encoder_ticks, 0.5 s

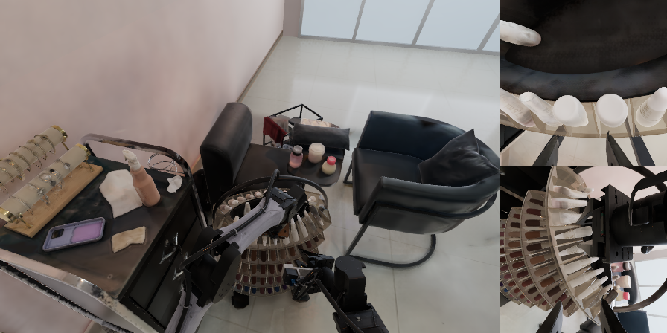R joints 3 36 12 -4 -22 -72, 255 -152 399, 80 42 -42, 55 -25 80, 32. L joints -44 135 119 -69 -16 -34, 377 -69 338, 26 14 -96, -13 -97 -18, 41. Camera -58 2 1111, 70 -2 -71, -5 -100 -2
2085,2453,2187,2002,1802,1227,32,1548,3582,3401,1259,1870,1661,41

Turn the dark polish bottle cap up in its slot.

1907,2972,2369,2363,1638,1570,31,1823,3391,3274,1069,2494,2320,42
